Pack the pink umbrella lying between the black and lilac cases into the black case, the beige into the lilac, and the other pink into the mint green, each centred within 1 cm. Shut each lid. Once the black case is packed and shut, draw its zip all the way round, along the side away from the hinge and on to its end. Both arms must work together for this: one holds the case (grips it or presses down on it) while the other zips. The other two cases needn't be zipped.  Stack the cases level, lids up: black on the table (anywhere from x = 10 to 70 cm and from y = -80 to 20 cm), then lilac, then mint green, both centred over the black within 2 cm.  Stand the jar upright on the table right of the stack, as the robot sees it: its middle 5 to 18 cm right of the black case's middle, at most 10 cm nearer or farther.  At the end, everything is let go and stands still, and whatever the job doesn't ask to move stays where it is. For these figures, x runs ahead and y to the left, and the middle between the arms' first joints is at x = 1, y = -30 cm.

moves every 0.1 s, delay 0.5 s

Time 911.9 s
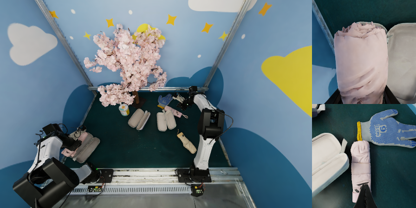C551 R549675383452582531553498585000 L368681306479594526587530461051

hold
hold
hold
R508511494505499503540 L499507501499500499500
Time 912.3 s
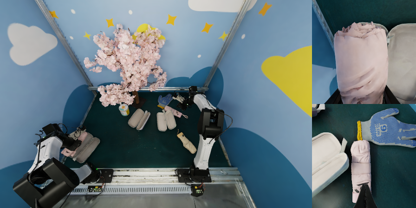C551 R549676383452582531552499585000 L368680306479594526587530462051

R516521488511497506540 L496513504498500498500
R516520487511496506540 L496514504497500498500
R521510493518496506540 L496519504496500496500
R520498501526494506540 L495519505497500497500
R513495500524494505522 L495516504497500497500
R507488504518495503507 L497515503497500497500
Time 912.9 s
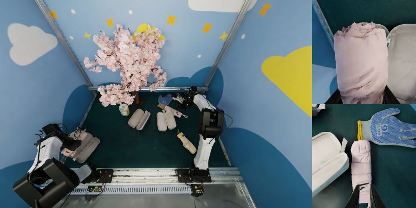C551 R549679382451582530552500586028 L367680306479594526587531462051

R500480510515496501500 L498515502496500496500
R498479509512497501500 L498515501495500495500
R497481505509498501500 L497514501495500495500
R497483502507499501500 L495510502496499496500
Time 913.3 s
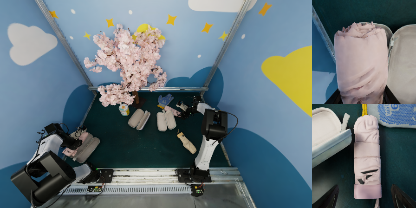C551 R557691375445577534551498586086 L366685308481595523588527461051

R497484501505499500500 L494508503496499496500
R498486501504499500500 L494509502496499496500
R499492501 L494510501495499496500
L496508499496499497500
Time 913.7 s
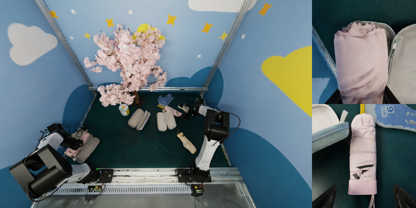C551 R559691376444572540549490587090 L366690308485597519589521461051

L498505498497500497500
R500502499 L499503497498500498514
R500502499 L499503497498500498512
R500502499 L500503497498500498508
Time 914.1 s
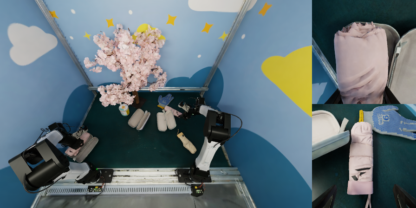C551 R558687377443570543548486587090 L364693309489598516590517460051

L501504496497500498500
R500502499 L502504495497500498500
R500502499 L502504495497500498500
L501502496
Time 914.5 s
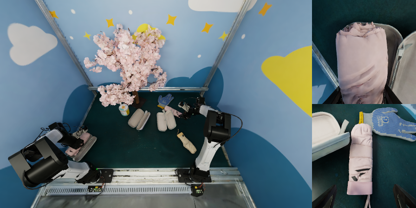C551 R558686377443570543548486587090 L364693310489598516590516460058

L502502497
L502493497502501502500
L503485496505501506500
L503477495507501509500
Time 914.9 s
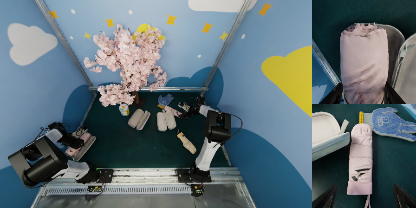C551 R558686377443570543548486587090 L363694310490598515591516461061

L504473494509501511500
L504472494509502512500
L505475493509502511500
L505479492508502510500
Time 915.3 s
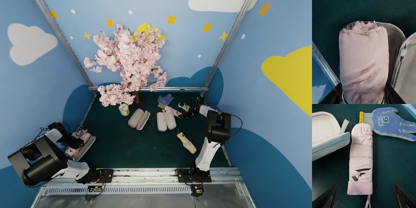C551 R558687377443570543548486587090 L363693310490598515591516461061

L504488494505501507500
L504492495504501505500
L504494496503501505500
L504492496503501505500
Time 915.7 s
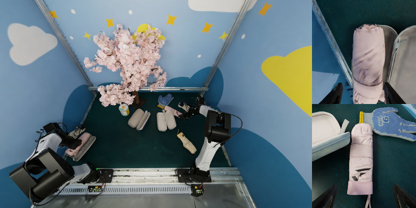C551 R558687377443570543548486587090 L364683309478594526587530462061

L503492496504501505500
L502493496503501505500
L503495496503501505500
L503495497503500504500
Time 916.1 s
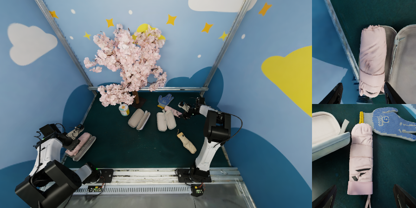C551 R558687377443570543548486587090 L364677308471590533584540464061

L502496497503500504500
L501498498502500503500
L501501498
L501503498
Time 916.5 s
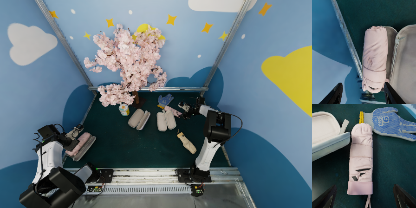C551 R558687377443570543548486587090 L364674307467587537581546464061

L501503498
L501503498
hold
hold
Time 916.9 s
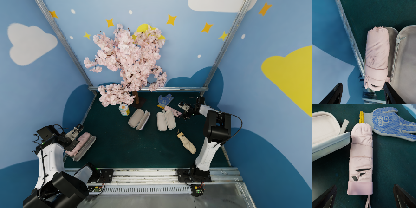C551 R558687377443570543548486587090 L365671307464585539580549465061

L498499501
L498499501
hold
hold
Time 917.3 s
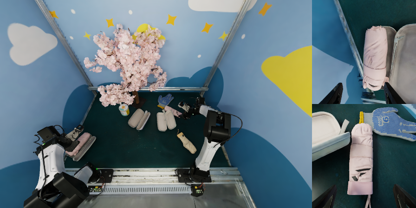C551 R558687377443570543548486587090 L365672306465585539580549465061

hold
hold
hold
R493507504498501502495 L510502496493497496495
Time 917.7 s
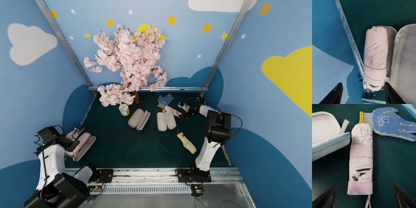C551 R558687377443570543548486587090 L365672307464585539579550465061

R485514507495501503495 L520504492487494492495
R480519511493501504491 L529505487482491489490
R480521514493502504494 L532503484480488488490
R485516517495503503494 L532504479480486497490
R489512517496503503500 L533505477480486506490
R492509517497503502500 L532504475480487514490
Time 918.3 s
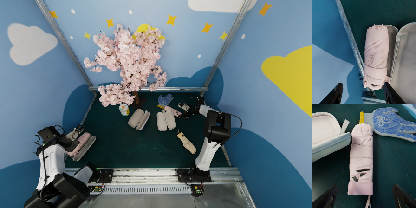C551 R557687377442570542548487587087 L366673306464586537580549465060

R493509516497503502500 L528503472480486518490
R494509513498502502500 L522504469486487522490
R494509512498502502500 L518503469492489525490
R497506510 L513501472499492527490
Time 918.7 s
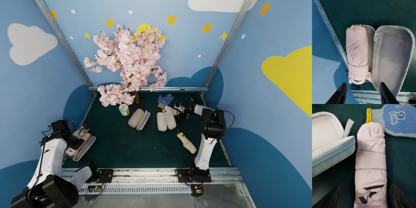C551 R550694378439571535547496588078 L376674305469593520584537461047

R499502510 L509499477504494528490
R501499510501502500495 L504503481505495526490
R501499509501502500495 L500507485506496524490
R501500508501501500490 L493514489505495517490
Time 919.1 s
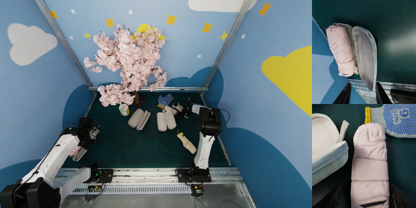C551 R547698380438572533548501588077 L389677302455589506579543456034

R501500508501501500490 L490519494505495512490
R501500507501501500490 L488522501505496507492
R501500504501501500490 L487523506504498504494
R501500502501501500490 L483513510502499502495
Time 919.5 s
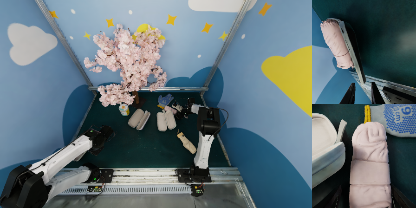C551 R546699381438572532548502587073 L396680296437577508567559455021

R500500501500500500490 L480503512500501500495
R500501500500500500490 L479493514498502499500
R500501500500500500490 L479488512496504497500
R500501500500500500490 L481485510493505496500
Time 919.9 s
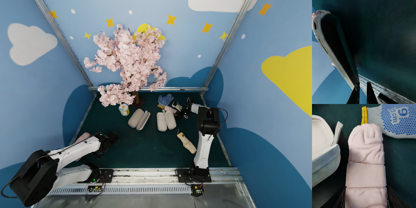C551 R546699382438571533549502587059 L395688294430571507563566459008

R500500500500500500490 L484482511492505493500
R500501500500500500495 L485481513492505490500
R500501500500500500495 L484482513491505488500
R500501499500500500495 L484484511491505487500
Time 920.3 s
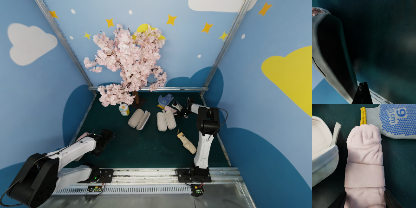C551 R546699383438571534549502587046 L389691297433574505568565465000

R500501499500500500505 L484487511490505486500
R500500500 L484491511490505485500
L484494511490505485500
L484496510491504485500
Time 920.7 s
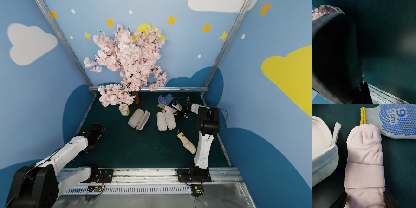C551 R546699383438571534549502587045 L382686299438579501573558463000

L484498510491504485500
L484502510491504485500
L484504510492503484500
L486508509492503485500
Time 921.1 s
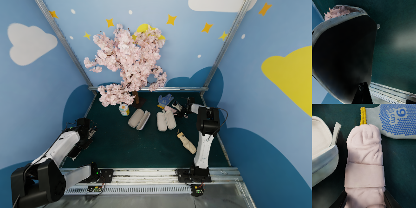C551 R546699383438571534549502587045 L375682303449586496580546461000

L488509508493502486500
L496507505495503490500
L498508503495502491500
L498508502496502492500
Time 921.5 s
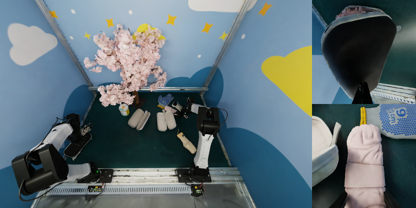C551 R546699383438571534549502587045 L367682307460591490585533459000

L496508502496501492500
L497508501496501494500
L499508502497501495500
L500508502498501496500
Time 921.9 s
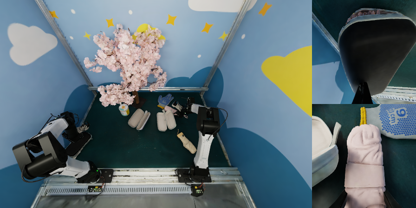C551 R546699383438571534549502587045 L362684310469594486588522457000

L500508502498500496500
L500509502499500497500
L500509502498500497500
L501507501499500497500
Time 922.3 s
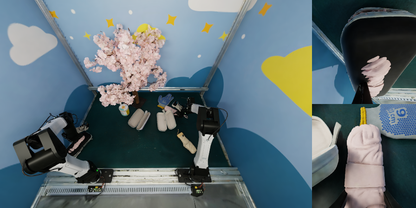C551 R546699383438571534549502587045 L360687310473595484588517456000

L502505500498500497500
L503504499498500497500
L504504498498500497500
L504504498498501497500
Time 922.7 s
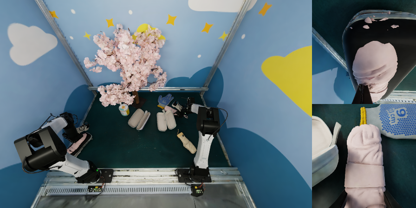C551 R546699383438571534549502587045 L359689311474595483588516456000

L504503498498501497500
L504503498498500497500
L504503498498500497500
L504503498498500497500
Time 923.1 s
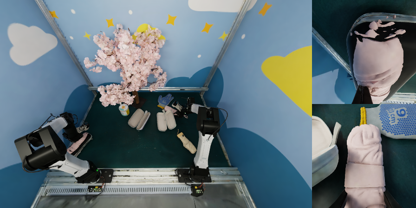C551 R546699383438571534549502587045 L359690311474595484588517456000

L504503498
L504503498
L504503498
L504503498
R504493503 L504489498
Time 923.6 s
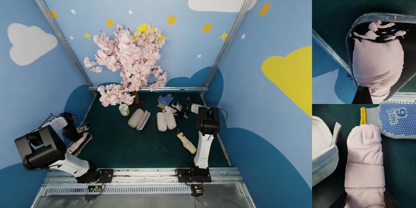C551 R546699383438571534549502587045 L359690311475595483588516456000

R508486506 L504476497
R509474508 L504471495506500497528
R509464508 L501470494514501497528
R507452505 L501474491519501498540
R505445501501500500500 L502480492520503498532
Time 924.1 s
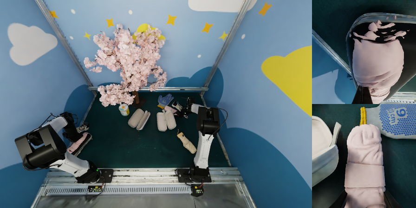C551 R546699383438571534549502587045 L359690311475595482589515456000

R502445498 L503488497517504499521
R501436496502500500500 L501490501517505500532
R500427497504501500500 L500490503517505502528
R499422497504502500500 L499488502518505503514
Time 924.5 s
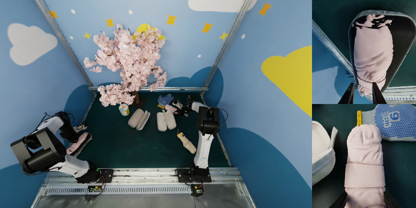C551 R548695385439573533550503587045 L360684310480597488590513458031

R499432497505501501500 L498488504515504504500
R497435490503502501500 L497488504516505505509
R497437483502503500500 L497488503517505506509
R496433479501503500500 L497487501518505507506
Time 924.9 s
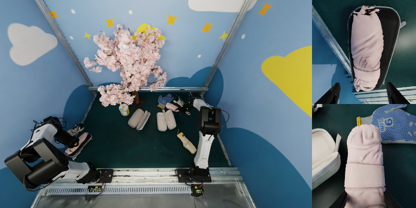C551 R549687385441575530551506586045 L361681306485599503590515459075

R497439485504503500500 L497487504514505507500
R496446486505510500500 L496489507510504506500
R496457484505517500500 L496492508506503505500
R495465480504523500500 L496493505505502504500
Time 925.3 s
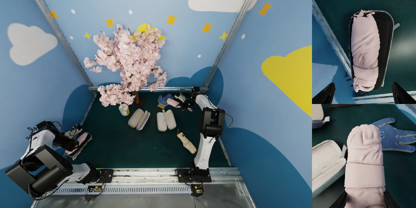C551 R550674385442575532553505585045 L362680305485598516589520459087

R496465483506526500500 L496494503504501504500
R498466487509528500500 L497494503503500504500
R500467488510529500500 L497494502503500504500
R502470488511530499500 L498495502502500503500
